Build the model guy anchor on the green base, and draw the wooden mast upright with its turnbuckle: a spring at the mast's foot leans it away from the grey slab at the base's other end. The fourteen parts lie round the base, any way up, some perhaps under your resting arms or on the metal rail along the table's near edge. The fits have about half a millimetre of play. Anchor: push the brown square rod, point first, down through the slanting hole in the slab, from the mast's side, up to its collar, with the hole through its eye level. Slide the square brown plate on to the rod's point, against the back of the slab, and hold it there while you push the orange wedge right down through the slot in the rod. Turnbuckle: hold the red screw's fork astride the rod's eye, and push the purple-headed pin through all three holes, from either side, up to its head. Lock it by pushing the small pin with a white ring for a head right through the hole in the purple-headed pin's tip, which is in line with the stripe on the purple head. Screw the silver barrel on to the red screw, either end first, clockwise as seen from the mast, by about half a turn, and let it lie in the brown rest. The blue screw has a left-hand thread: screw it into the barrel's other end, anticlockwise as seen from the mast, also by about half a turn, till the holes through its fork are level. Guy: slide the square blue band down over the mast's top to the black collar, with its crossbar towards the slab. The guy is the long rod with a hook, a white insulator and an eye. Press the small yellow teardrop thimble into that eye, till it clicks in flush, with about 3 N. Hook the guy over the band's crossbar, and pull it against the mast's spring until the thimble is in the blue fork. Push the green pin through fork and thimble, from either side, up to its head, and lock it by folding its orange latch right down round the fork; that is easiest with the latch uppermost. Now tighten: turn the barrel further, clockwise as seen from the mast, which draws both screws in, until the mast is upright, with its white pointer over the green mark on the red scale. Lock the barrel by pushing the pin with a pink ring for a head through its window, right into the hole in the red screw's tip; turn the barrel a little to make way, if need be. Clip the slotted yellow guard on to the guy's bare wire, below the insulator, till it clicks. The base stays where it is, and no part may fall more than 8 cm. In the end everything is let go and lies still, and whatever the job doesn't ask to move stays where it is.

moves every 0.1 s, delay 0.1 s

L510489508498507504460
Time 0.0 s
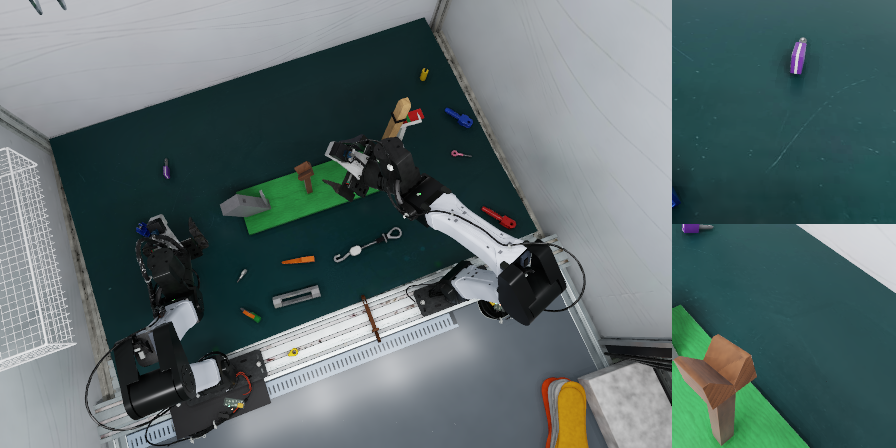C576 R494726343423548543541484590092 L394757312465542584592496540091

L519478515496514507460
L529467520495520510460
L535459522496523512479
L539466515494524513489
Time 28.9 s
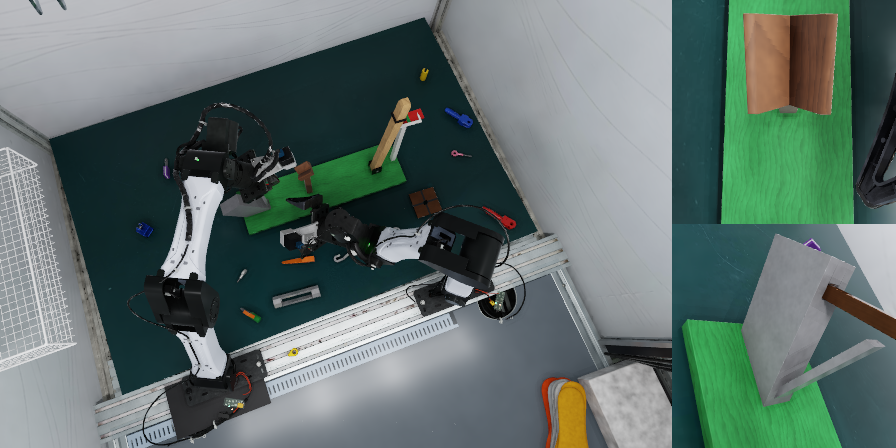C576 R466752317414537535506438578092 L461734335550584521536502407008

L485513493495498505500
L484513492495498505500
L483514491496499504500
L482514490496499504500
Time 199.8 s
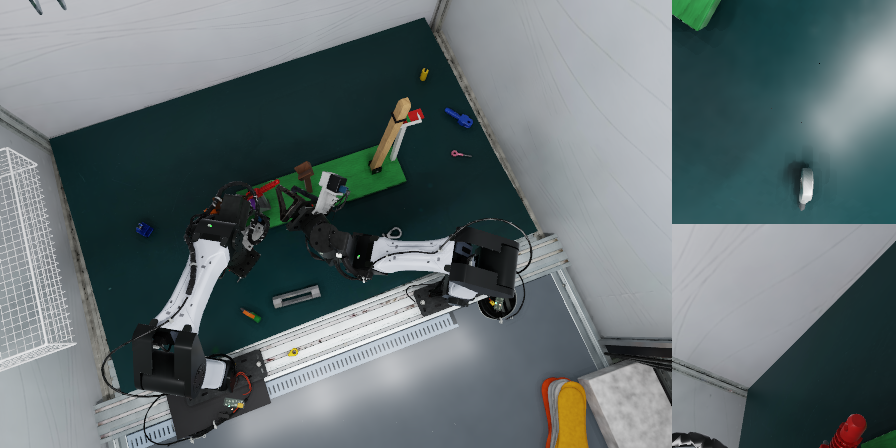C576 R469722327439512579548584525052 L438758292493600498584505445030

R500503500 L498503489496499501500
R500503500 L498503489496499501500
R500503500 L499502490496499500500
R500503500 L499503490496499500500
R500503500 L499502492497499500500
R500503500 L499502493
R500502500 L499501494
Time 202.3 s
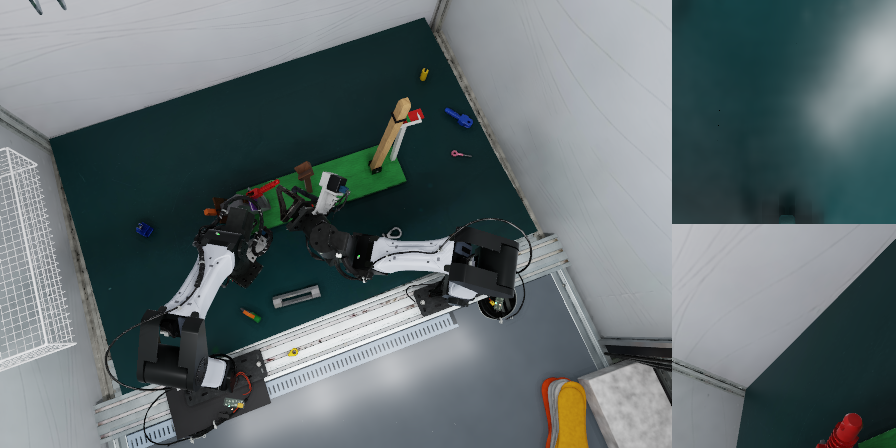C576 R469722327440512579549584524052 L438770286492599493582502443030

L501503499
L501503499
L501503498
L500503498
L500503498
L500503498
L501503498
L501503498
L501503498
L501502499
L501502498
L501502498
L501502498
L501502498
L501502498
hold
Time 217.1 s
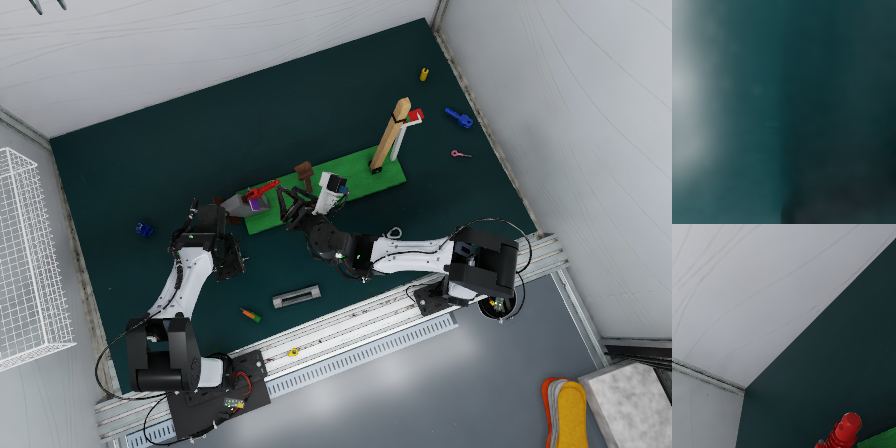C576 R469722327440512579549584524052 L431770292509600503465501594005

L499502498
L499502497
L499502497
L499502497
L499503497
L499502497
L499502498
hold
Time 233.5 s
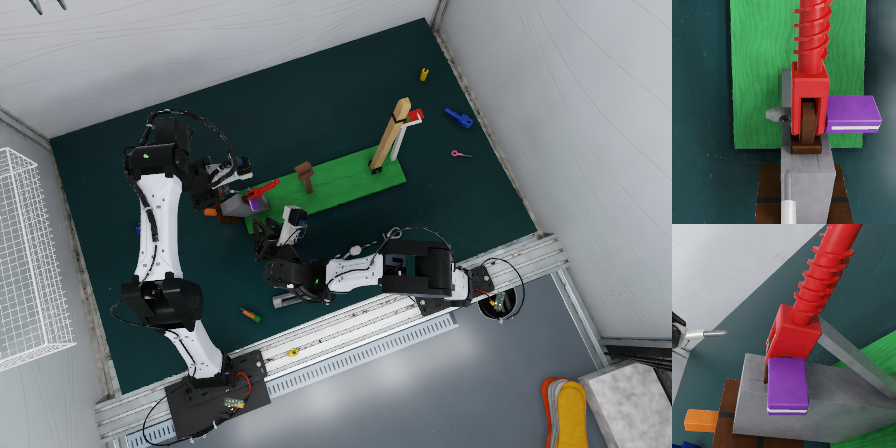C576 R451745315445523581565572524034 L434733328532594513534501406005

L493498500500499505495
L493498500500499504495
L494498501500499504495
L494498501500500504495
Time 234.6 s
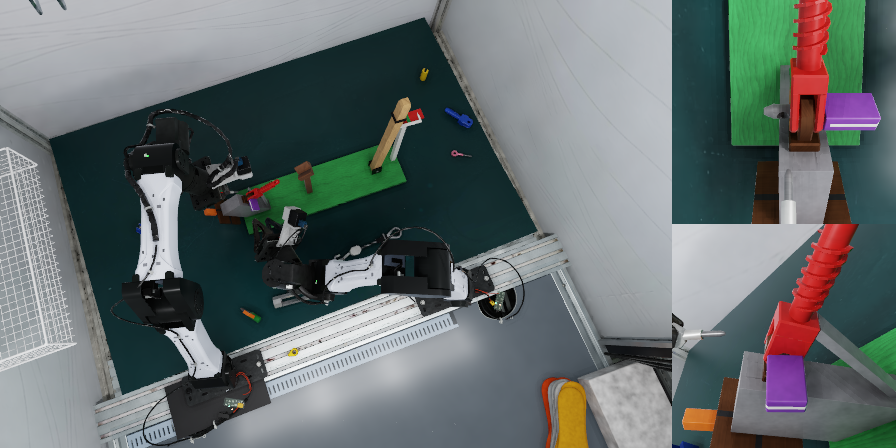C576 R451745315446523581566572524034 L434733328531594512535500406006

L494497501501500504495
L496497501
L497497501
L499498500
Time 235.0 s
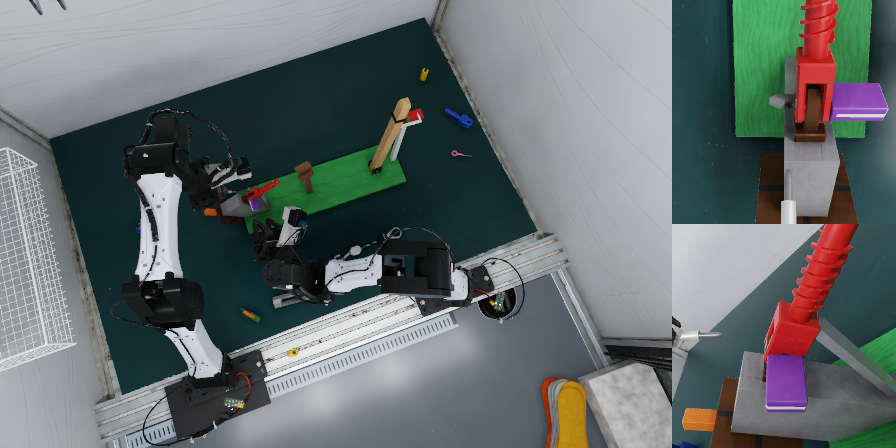C576 R451745315446523581566572524034 L432733328528595512535502406006

L499498500
L499498500
L500498500
L500498500
L500498500
L500498500
L500498500
L500498500
L499498500
L499498500
L500498500
R499500503500499501510 L500498500
R499499506500499502510 L499498500
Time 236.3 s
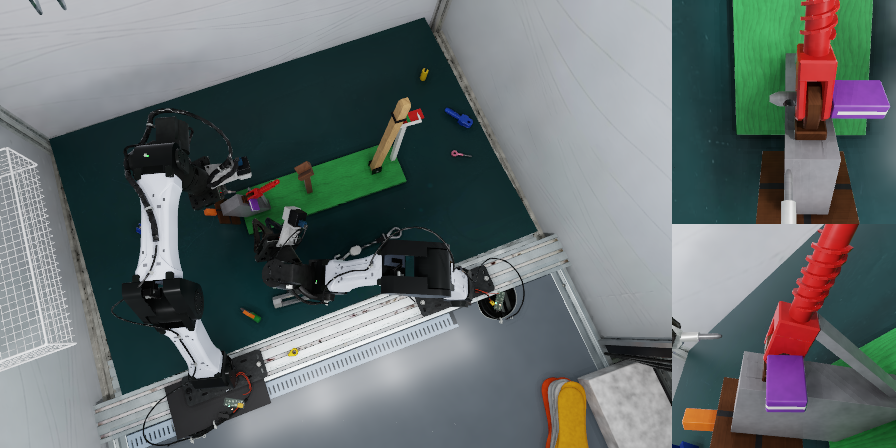C576 R451745315446523581566572524036 L432733328528595512535502406006

R499499509500498503506 L500498500
R498499510500498503500 L500498500
R499500512500498503500 L500498500
R500501513500498503500 L500498500
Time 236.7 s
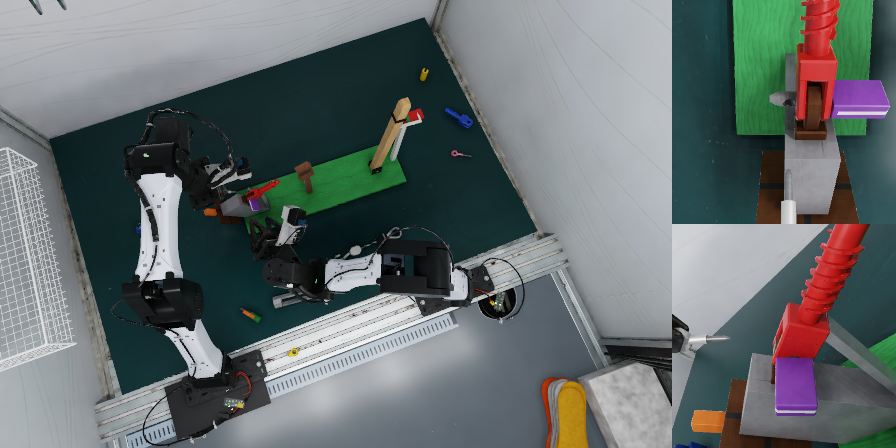C576 R450744315444522580563574524044 L432733328528595512535502406006

R500502512500497503500 L500498500
R501502509500497502500 L500498500
R500504508 L500498500
R499505509 L500498500
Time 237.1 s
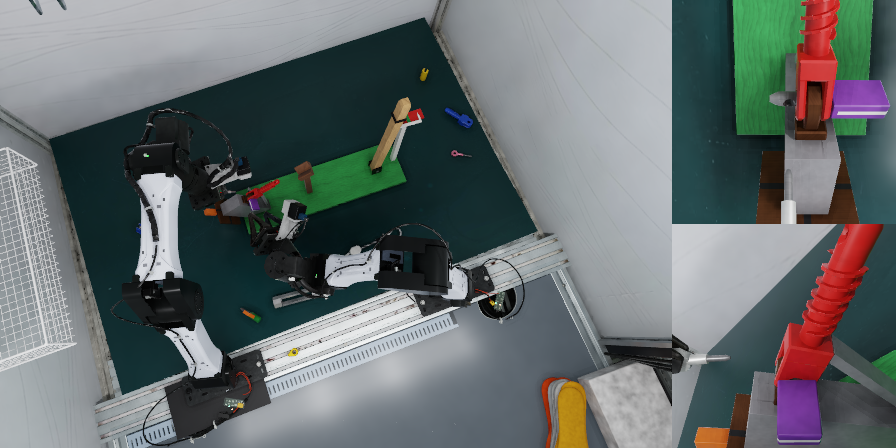C576 R449744318443520580560576524044 L432733328528595512535502406006

R498506510 L500498500
R498504510
R497501510
R495498510
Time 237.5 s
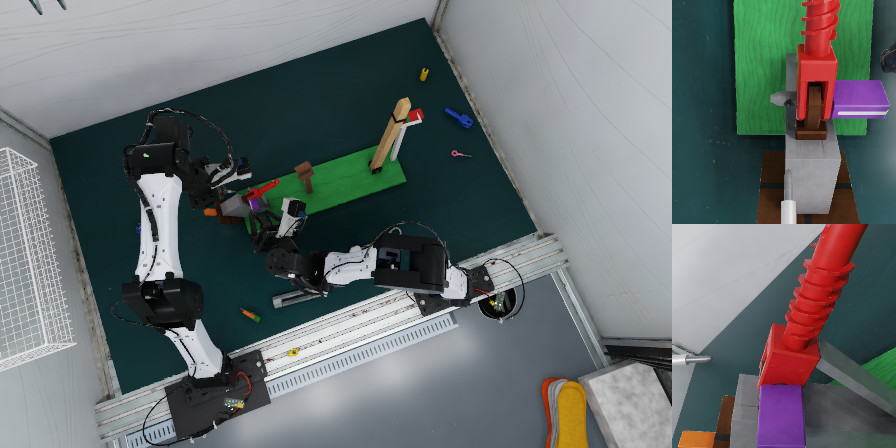C576 R449746320443521579562575524044 L432733328528595512535502406006

R493497511
R494497509
R495498509
R495498510
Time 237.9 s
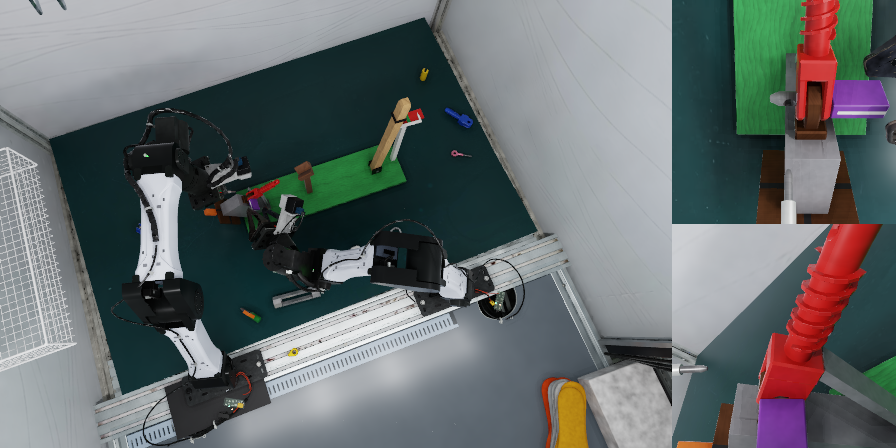C576 R448747322443521579561575524044 L432733328528595512535502406006

R494498511
R495498511
R497497508
R498497505
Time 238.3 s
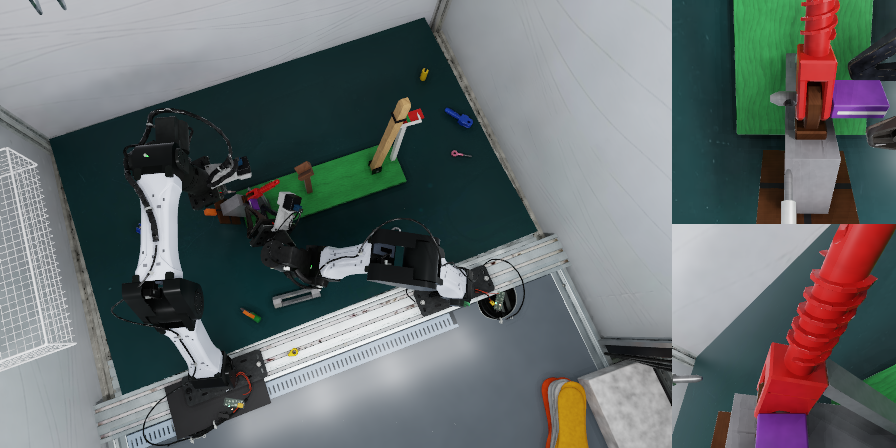C576 R447747324443521579562575524044 L432733328528595512535502406006

R498496504
R498496504
R498496504
R499497504
R499497504
R499497504
R499498504
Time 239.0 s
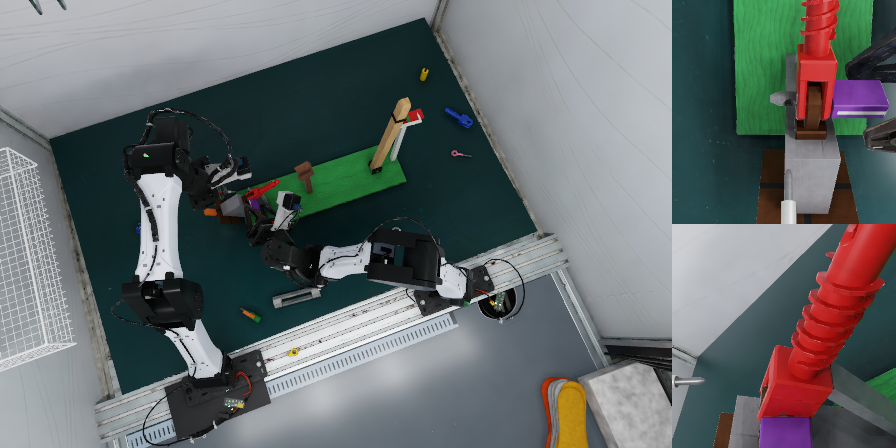C576 R446747324442521579561575525044 L432733328528595512535502406006

R500498504
R500498504
R500498504
R500498503
R500498503
R500499503
R500499502
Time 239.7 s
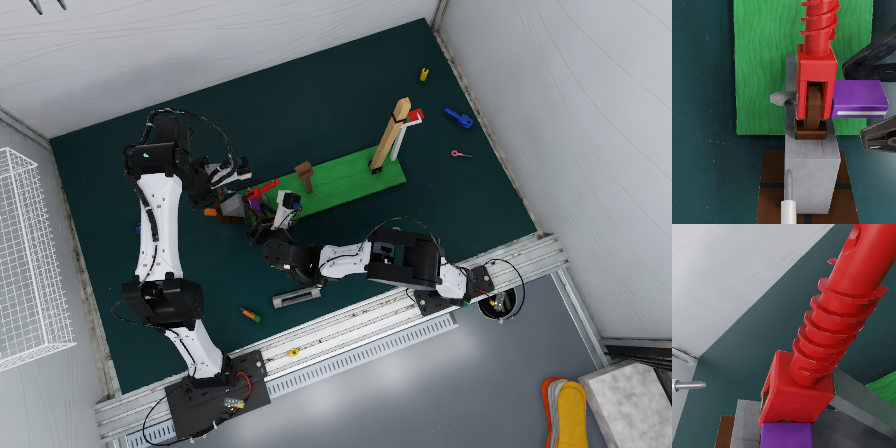C576 R446746324442521579561575525044 L432733328528595512535502406006

R500499502
R500499502
R500499502
hold
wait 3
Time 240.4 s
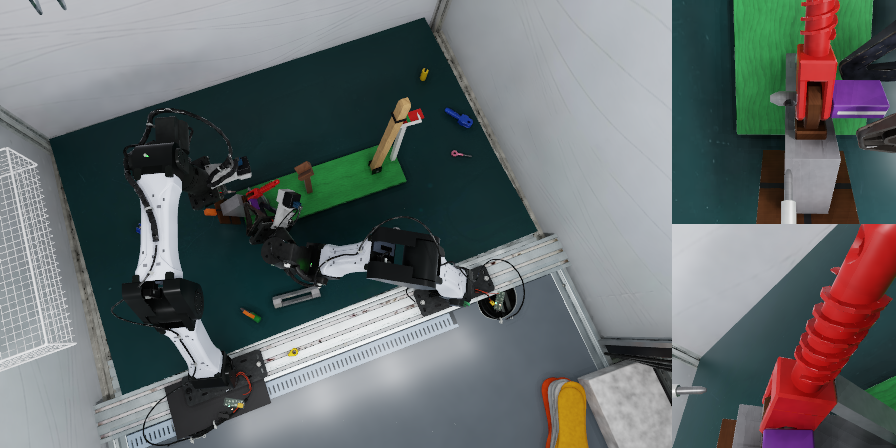C576 R446746325442520579560575525044 L432733328528595512535502406006

R500500500500500500460
R500501500500501500460
R500500500500501500478
R500499500500500500482
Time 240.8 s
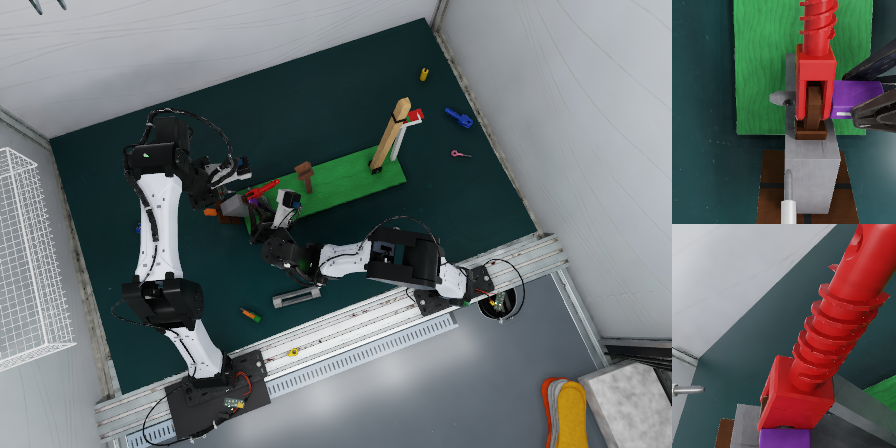C576 R446746325442521579561575525019 L432733328528595512535502406006

R500499500500500500482
R500499500500500500482
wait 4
R500499500501500498490 L502503501
R499499500501500496490 L505505502
R499499501502501495490 L507507503
R499499501502501495490 L507510503
R499499501502500495490 L505511502
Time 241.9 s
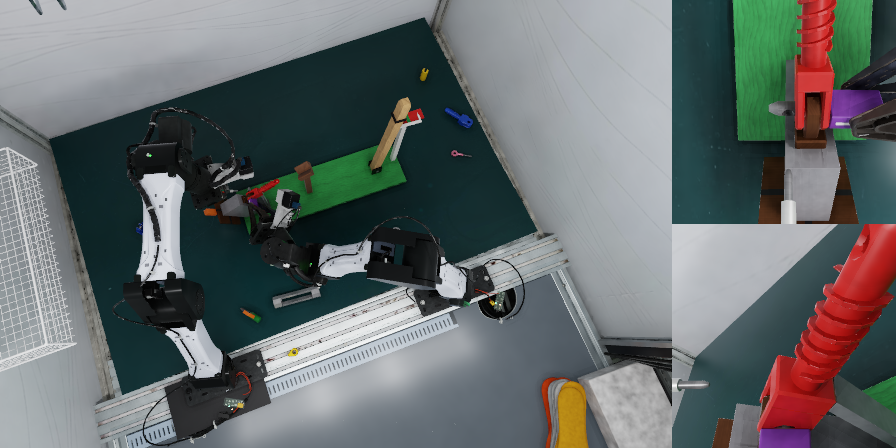C576 R446746325443521579563573526019 L434733329528595513534503406006

R500498504501501497490 L502510501
R501497506501502498490 L500507501
R501497506 L500505501
R501497506 L499505500
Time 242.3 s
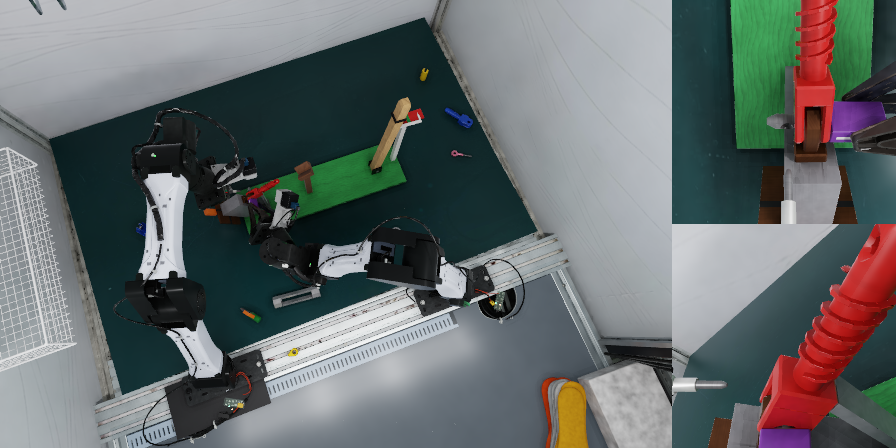C576 R446746325443521579564572527019 L435734329528595513534503406006

R501497506 L499505500
R501497506 L500505500
R501497506 L500505500
R501497506 L500505500
R501497506 L499505500
R501497506 L499505500
R501496506 L500505499
R501497506 L500505499
R501497506 L499504499
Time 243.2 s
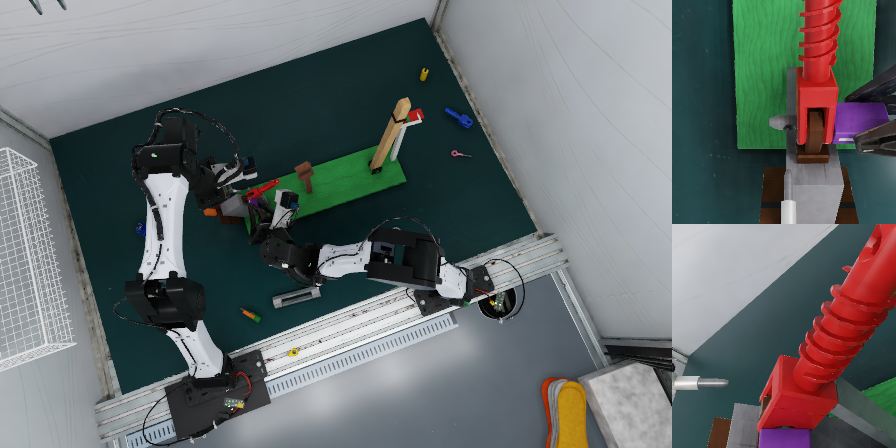C576 R446746325443522579565571527019 L435735329528595513534503406006

R501497506 L499503500
R501497506 L499503500
R501497506 L500503500
R501497506 L499503500
R501497506 L499503500
R501496506 L499503500
R501497506 L499503500
R501497506 L499503500
R501496506 L500503500
R501496506 L499503500
R501497506 L499503499
R501497506 L500503499
R501496506 L500503499
R501497506
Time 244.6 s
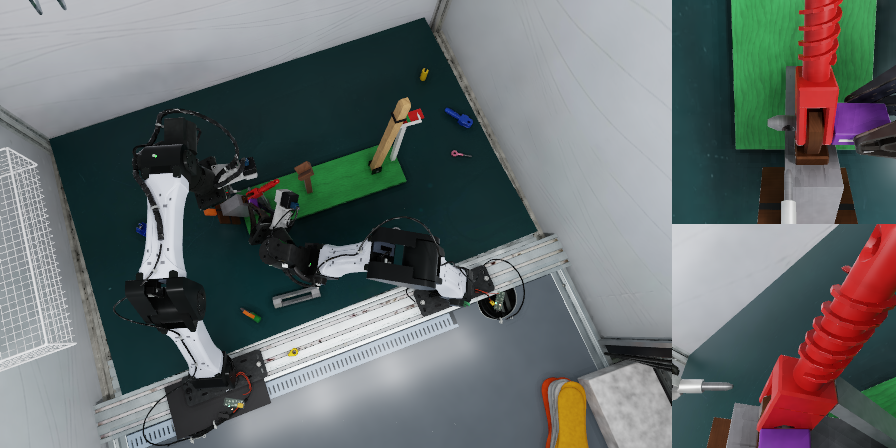C576 R446746325443522579565571527019 L435735329528595513535502406006

R501497506
R501497506
R501496506
R501496506
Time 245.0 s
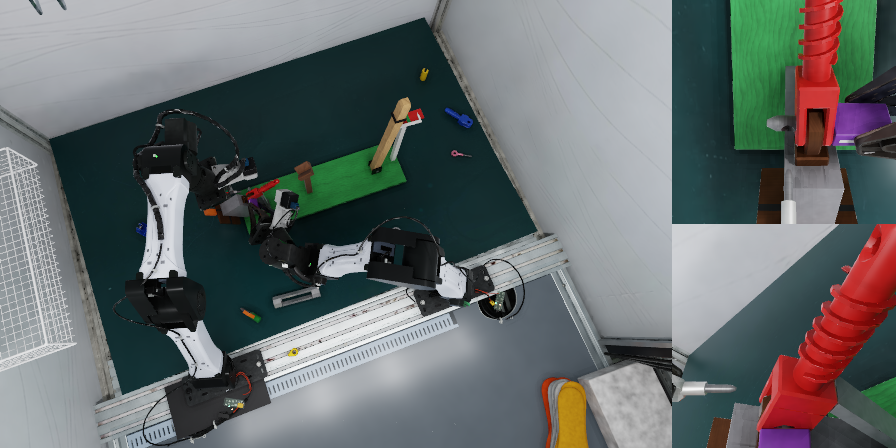C576 R446746325443522579565571527019 L435736329528595512535502406006

R501497506
R501497506
R501497506 L501499501498502502495
R501497506 L503500503497505505495
R501496506 L505502503497505504495
R501496506 L506511503496504503495
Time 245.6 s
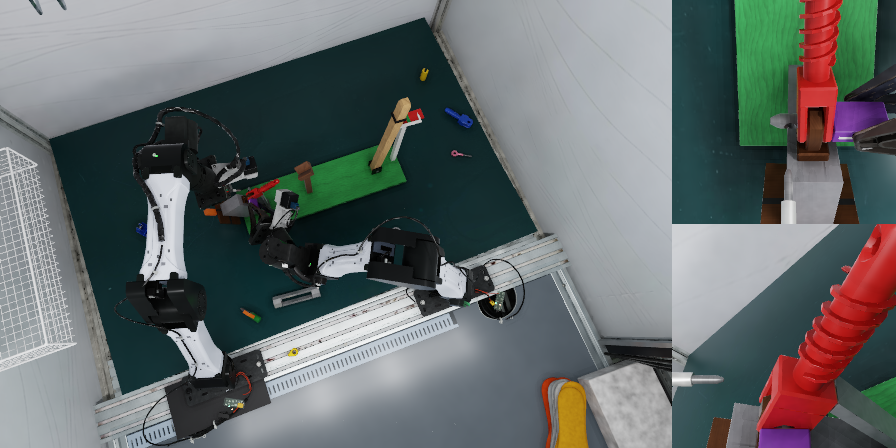C576 R446746325443522579565571527019 L436732330526596514534505406006

R501496506 L503520499493502501495
R501497506 L502522501493501501495
R501496506 L503523501494501500495
R501496506 L503522501494501500495
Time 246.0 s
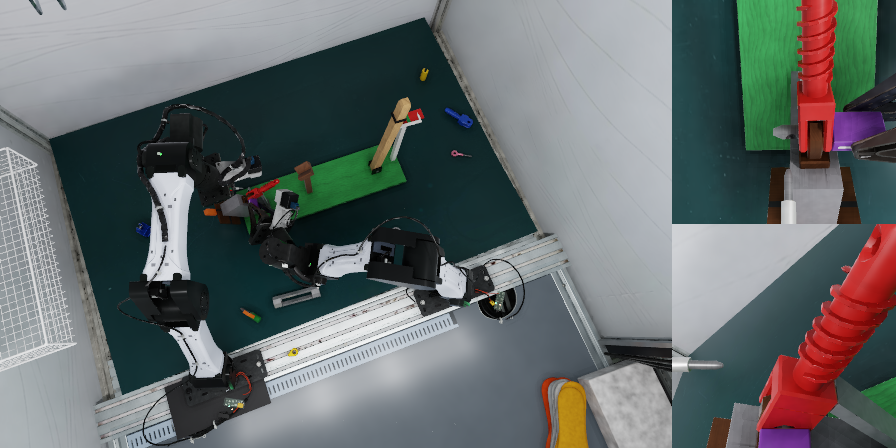C576 R446746325443522579565571527019 L437732330524596514532506405006

R501496506 L502521501494501500495
R501496506 L501518502495501500495
R501497506 L500517503495500500495
R501496506 L500518503495500500495
R501496506 L500517503495500500495
R501497506 L500517503496501500495
R501496506 L500516503496501500495
R501496506 L500516503496500500495
R501496506 L500517503496500500495
R501496506 L500516503496501500495
R501497506 L500517502495501500495
R501496506 L500516502495500500495
R501496506 L500516503496500500495
R501496506 L500516503496500500495
R501496506 L500516503496501500495
R501496506 L500516503496501500495
R501496506 L500516502495501500495
R501496506 L500516503496500500495
R501496506 L500516503496500500495
R501496506 L500516503496501500495
R501497506 L501516503496501500495
R501496506 L500516502496500500495
R501496506 L500516503496500500495
R501496506 L500516502495500500495
R501496506 L500516502495500500495
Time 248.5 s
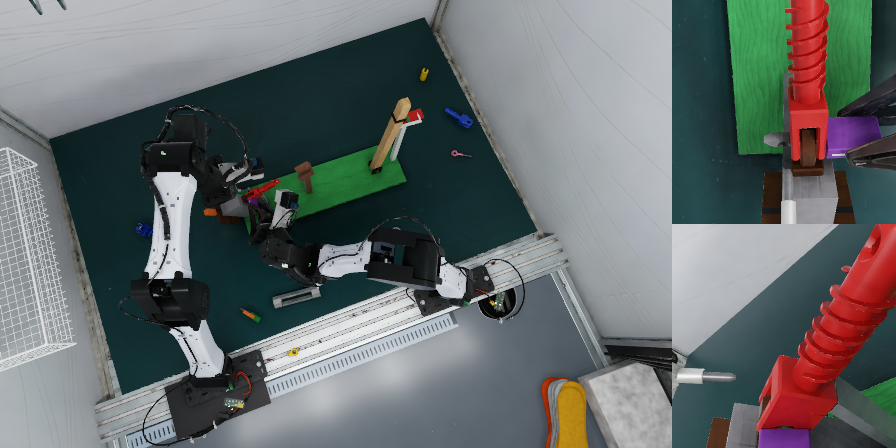C576 R446747325443522579565571527019 L438734329524596512531504405006

R501496506 L500516503496500500495
R501496506 L500516503496501500495
R501496506 L500516503496500500495
R501496506 L500516503496500500495
R501496506 L500516503496501500495
R501496506 L500516502495500500495
R501496506 L500516502495500500495
R501496506 L500516503496500500495
R501496506 L500515503496501500495
R501496506 L500516503496501500495
R501496506 L500516503496501500495
R501496506 L500516503496500500495
R501496506 L500516503496500500495
R501496506 L501516503496501500495
R501496506 L500516503496501500495
R501496506 L500516502496500500495
R501496506 L500516503496500500495
R501496506 L500516502495500500495
R501497506 L500515502495500500495
R501496506 L500515503496500500495
R501496506 L500515503496500500495
R501496506 L500515503496501500495
R501496506 L500515503496500500495
R501496506 L500515503496500500495
R501496506 L500515503496501500495
R501496506 L500515503496501500495
R501496506 L500515503496500500495
R501496506 L500515503496500500495
R501496506 L500515503496501500495
R501496506 L501515503496501500495
R501496506 L500515503496500500495
R501496506 L496512502496500499495
R501496506 L491509502496500499495
R501496506 L493511502496500499495
R501496506 L498513503496501499495
R501496506 L501516503496501499495
R501496506 L503518504496501499495
R501496506 L502518503496501499495
R501496506 L500518503496501499495
R501496506 L500518502495500499495
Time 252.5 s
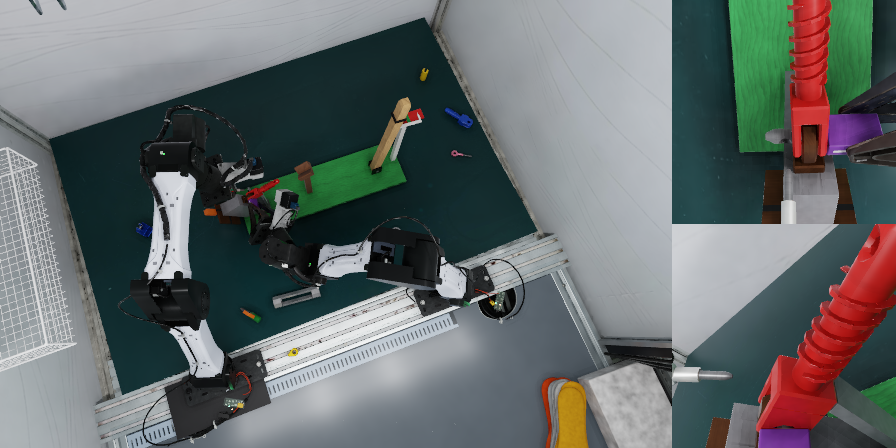C576 R446747325443522580565571527019 L437733329524596512531504405006

R501496506 L500517503495500499495
R501496506 L500516503496500499495
R501496506 L500516503496500499495
R501496506 L500516503496500499495
R501496506 L500516503495500499495
R501496506 L500516502495500499495
R501496506 L500516503496500499495
R501496506 L500516503496500499495
R501496506 L500516503496500499495
R501496506 L500516503496500499495
R501496506 L500516502496500499495
R501496506 L500516502496500499495
R501496506 L500516502495500499495
R501496506 L500515502496500499495
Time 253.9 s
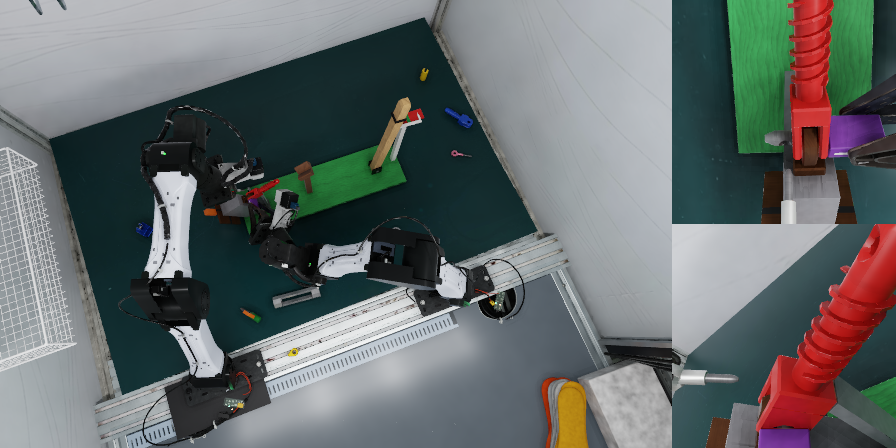C576 R446747325443522580565571527019 L437734330524596512531504405006

R501496506 L500514503496500499495
R501496506 L500514503496500499495
R501496506 L500514503496500499495
R501496506 L500514503496500499495
R501496506 L500514503496500499495
R501496506 L500514503496500499495
R501496506 L500514504496500499495
R501496506 L500514503496500499495
R501496506 L500512503497500499495
R501496506 L500508503
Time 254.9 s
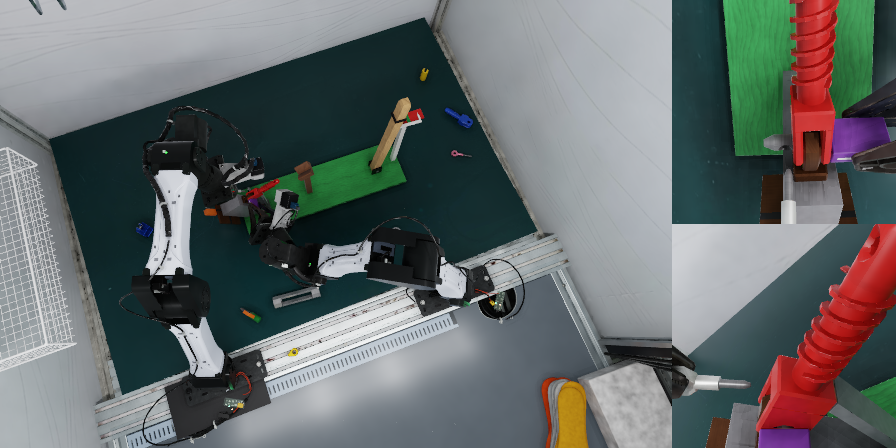C576 R446747325443522580565571527020 L437736330524597510531502405006

R501496506 L500507503
R501496506 L500507502
R501496506 L500507502
R501496506 L500507502
R501496506 L500507502
R501496506 L500507502
R501496506 L500507502
R501496506 L500506502
R501496506 L501503502
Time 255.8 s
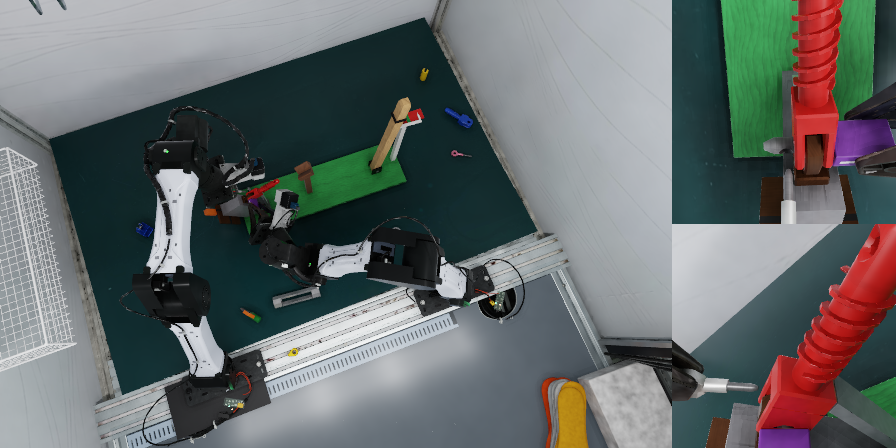C576 R446747325443522580565571527020 L437737330524597509531501405006

R501496506
R501496506 L502497501
R501496506 L501497501
R501496506 L501497501
R501496506 L501497501
R501496506 L502497501
R501496506 L501497501
R501496506 L501497501
R501496506 L501497501
R501496506 L501497501
R501496506 L501497501
R501496506 L501497501
R501496506 L501497501
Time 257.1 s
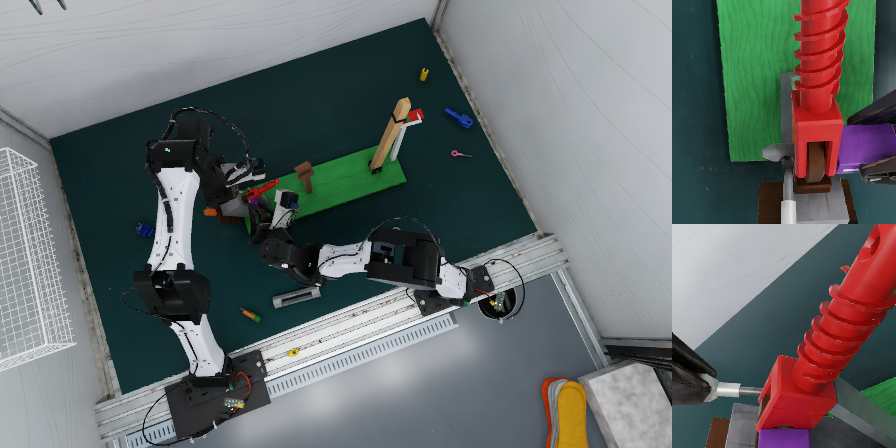C576 R446747325443522580565571527020 L438738330524597508531500405006

R501496506
R501496506
R501496506
R501496506
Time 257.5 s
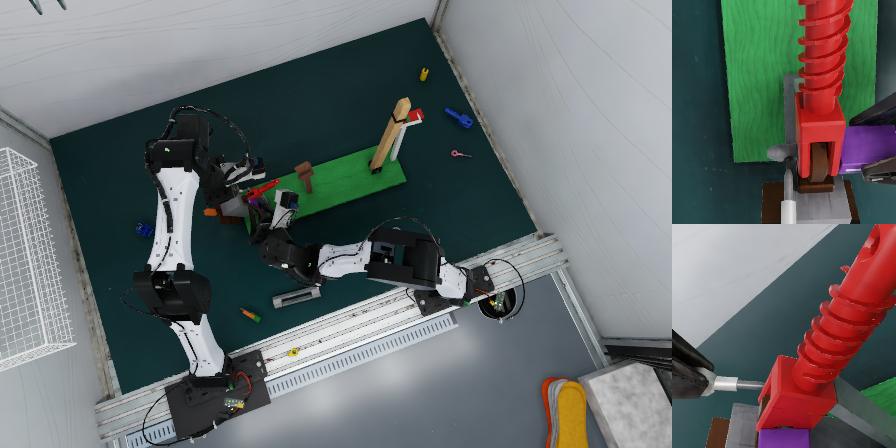C576 R446747325443522580565571527020 L438738331525596509531501405006

R501496506 L501501499
R501496506 L502502500
R501496506 L502502500
R501496506 L501502500
R501496506 L500502500
R501496506 L500502500
R501496506 L500502499
R501496506 L501502499
R501496506 L500502499
R501496506 L500502499
R501496506 L500502499
R501496506 L501502499
R501496506 L500502499
R501496506 L500502499
R501496506 L500502499
R501496506 L501502499
R501496506 L500502499
R501496506 L500502499
R501496506 L500502499
R501496506 L500502499
R501496506 L501502499
R501496506 L500502499
R501496506 L500502499
R501496506 L500502499
R501496506 L500502498
R501496506 L500502498
R501496506 L501502499
R501496506 L500502498
R501496506 L500502498
R501496506 L500502498
R501496506 L500502498
R501496506 L501502498
R501496506 L500502498
R501496506 L500501499
R501496506
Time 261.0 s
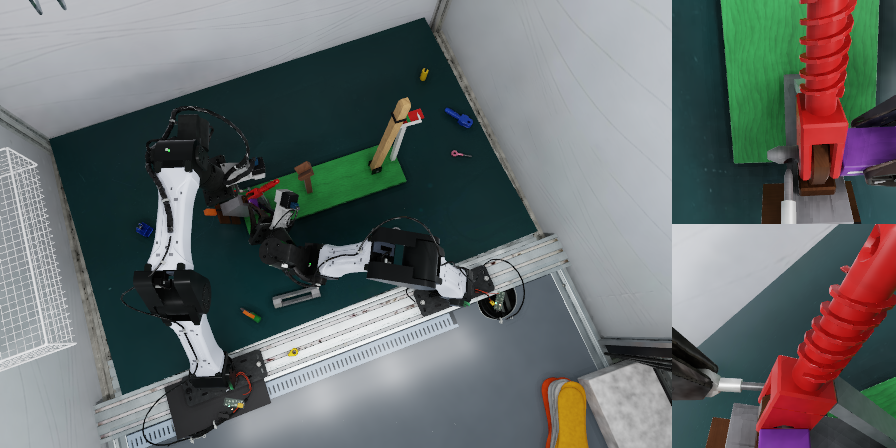C576 R446747325443522580565571527020 L438738331525596509531501405006

R501496506
R501496506
R501496506
R501496506
R501496506
R501496506 L501500500
R501496506 L502499500
R501496506
R501496506
R501496506
R501496506
R501496506
R501496505
R501496506
R501496506
R501496506 L501500500
R501496506 L502502501
R501496505 L503503501
R501496506 L504504501
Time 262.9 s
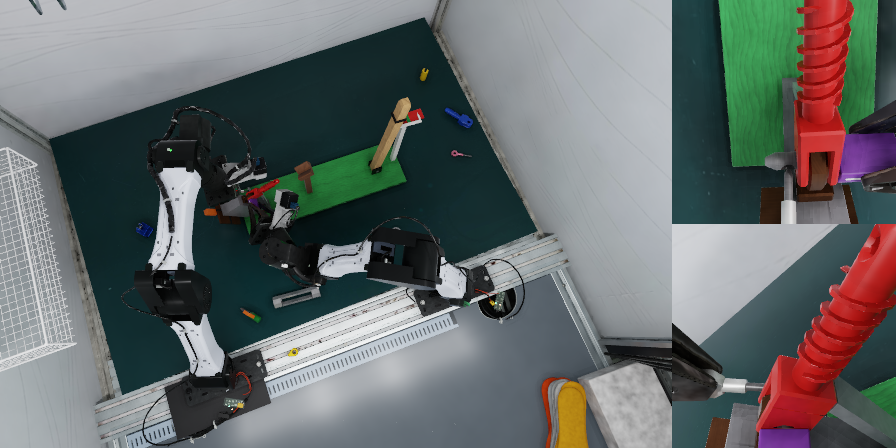C576 R446747325443522580565571527020 L439739331525596509531501405006

R501496506 L502503501
R501496506 L501502501
R501496506
R501496505
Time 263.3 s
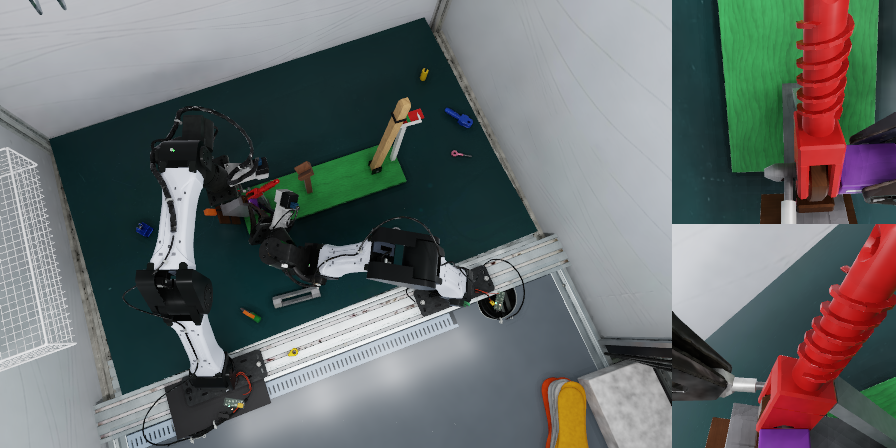C576 R446747325444522580565571527020 L440739331525596509531501405006

R501496506
R501496506
R501496506
R501496505
R501496505
R501496506 L502502501
R501496506 L503504501
R501496505 L503504501
R501496505 L504506502
R501496506 L505506502
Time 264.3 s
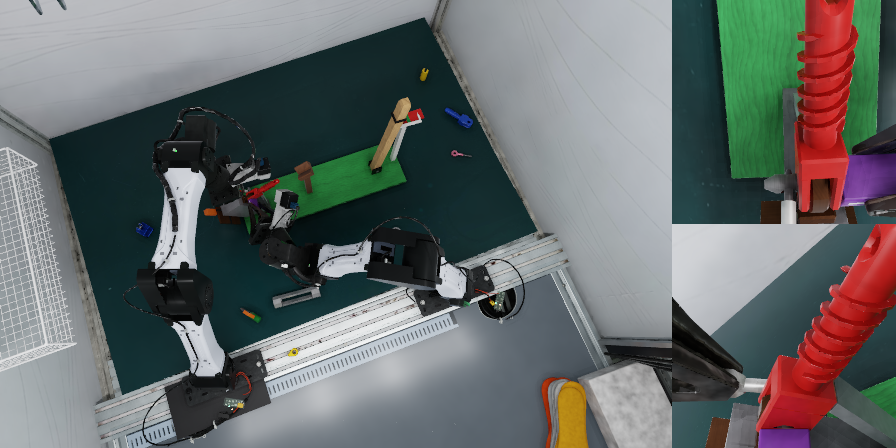C576 R446747325444522580565571527020 L440740331525596509531501405006

R501496506 L504505501
R501496505 L502504501
R501496505 L502503500
R501496506 L502503500
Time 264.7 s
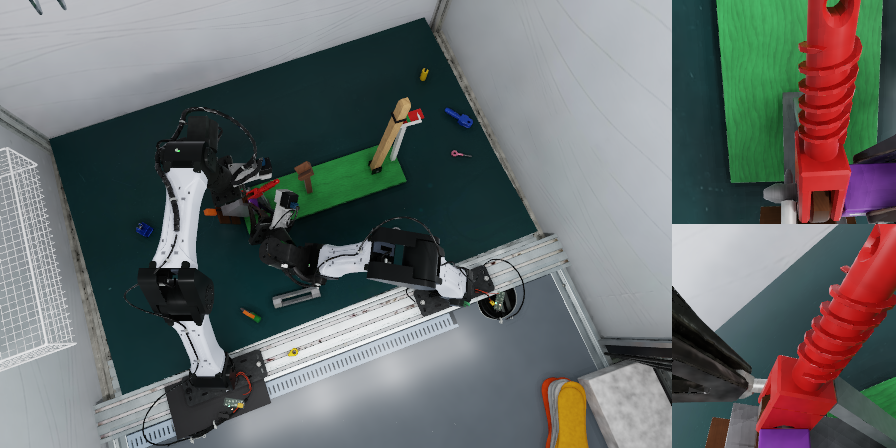C576 R446747325444522580565571527020 L441741331525596509532501405006

R501496506 L502503500
R501496505 L502503500
R501496506 L502503500
R501496506 L502503500
R501496505 L502503500
R501496505 L501503500
R501496506 L501503500
R501496506 L501503500
R501496505 L501503500
R501496506 L501503500
R501496506 L501503500
R501496506 L501503500
R501496506 L501503500
R501496506 L501503500
R501496505 L501503500
R500496501 L498498500500500501495
R499495496500500501490 L495493500502499502495
R499495497500500501538 L495493500502499502525
R499495497500500501538 L495493500502499501525
R499496497500500501529 L495493500502499501518
R500497497 L493491501
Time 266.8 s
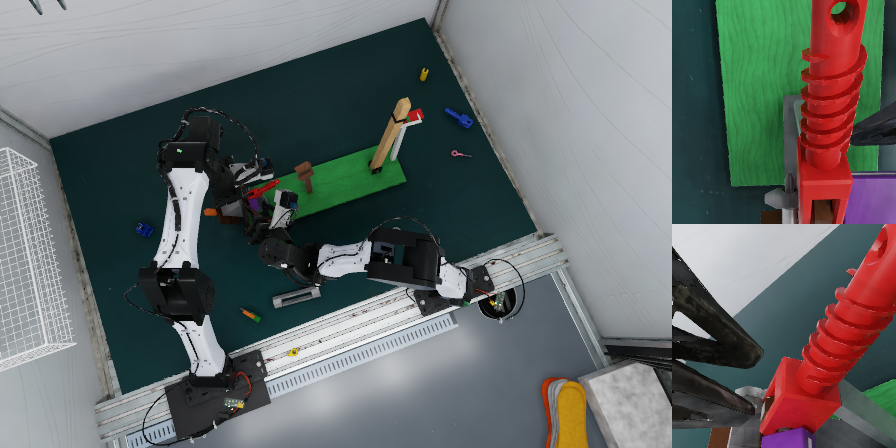C576 R446746325444522580565571527056 L442742332525596509531501405029

R500497497 L493491501
R500497497 L493491500
R500497497 L493491500
R506495488 L490479499
R513493479 L488468498
R521490477500500499500 L487462491501499500523
R527484475500499498500 L489465483500500499523
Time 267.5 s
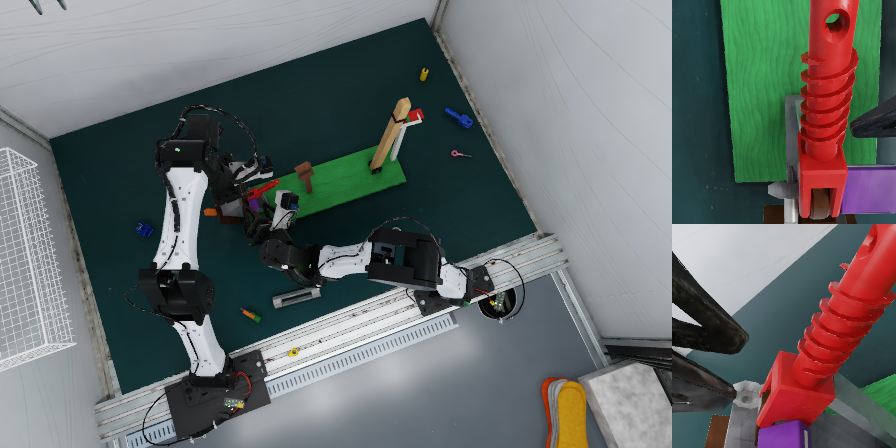C576 R447747323444522580566570527056 L442737332525596511531503405034

R532477489501497496500 L492484466497501497511
R537476503502495494500 L494492456497501495500
R540479510502492490500 L496492451500502493500
R529488509502493490500 L497483471507501494500
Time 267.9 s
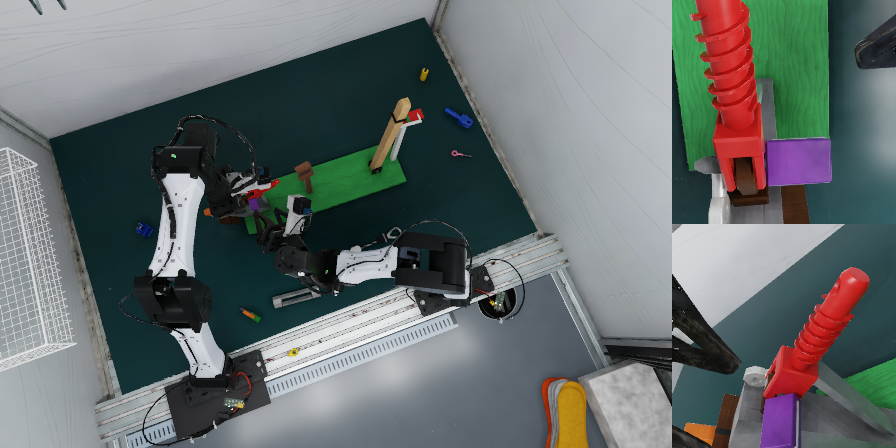C576 R456740320441523577567567531056 L441739321527596501530493405051

R525494505501492490500 L499484477510501495500
R523500499501490489500 L502490476510501495500
R530503498501490488500 L503496467508501495500
R524499499501492492500 L502491478508501496500
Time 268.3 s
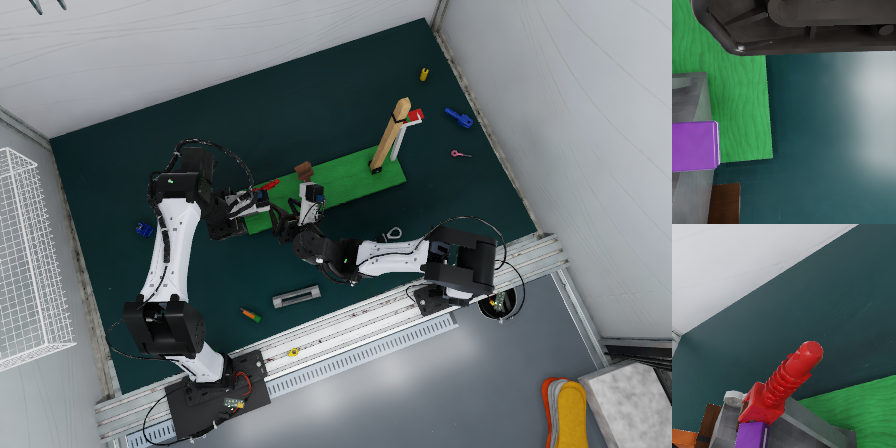C576 R464737323439527574571561536056 L442741309531595501529492405051

R517497498501493494500 L504491481509501497500
R512500496501494494500 L508495479509501498500
R515503496500494494500 L510501468508500498500
R513503497500496495500 L508495478508500498500
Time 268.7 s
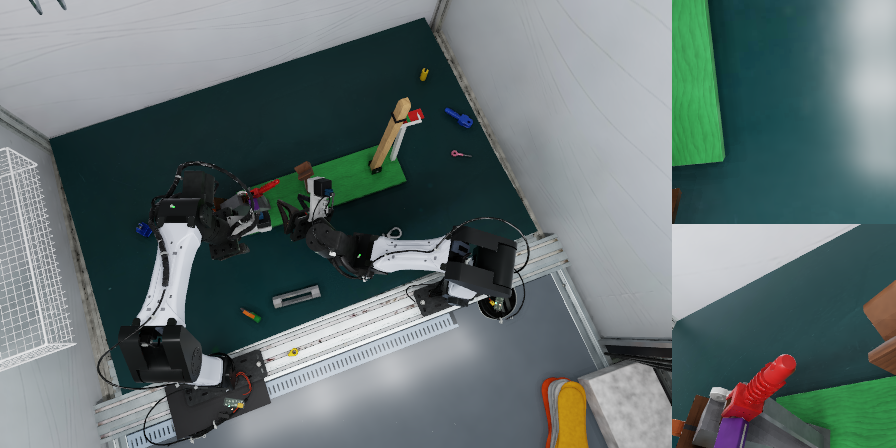C576 R469735324436529571572557540056 L444744299532595503527493404051

R510502497500497497500 L510494481509499499500
R506502496 L511498481508498499500
R505503496 L515504471506498499500
R506502496 L509499481506498499500
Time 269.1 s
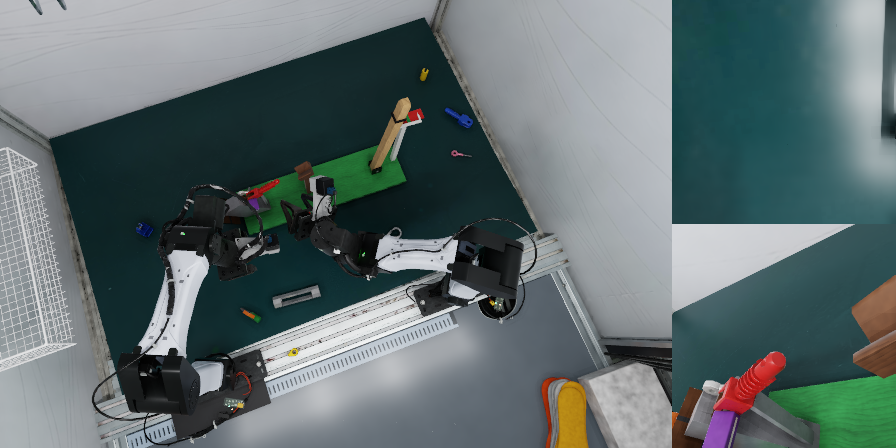C576 R471735325435531570572555542056 L448747289533594504525496403051

R506502497 L508499484507497499500
R506502497 L509503482506496499500
R506501497 L511508475505496499500
R506501497 L509503481505497499500
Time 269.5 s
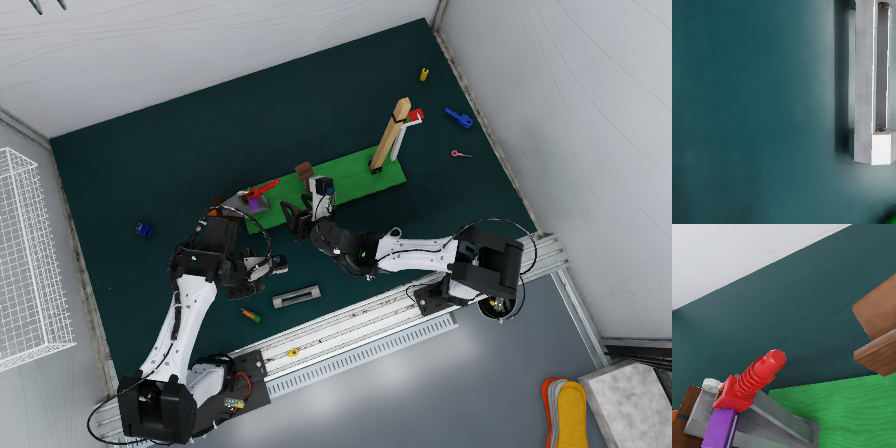C576 R471735324435531570572555542056 L453752279533594505524496403051

R506501497 L505501489506496499500
R506501497 L503501493506496500500
R506501497 L503502492505496500500
R505500498 L502500493505497500500
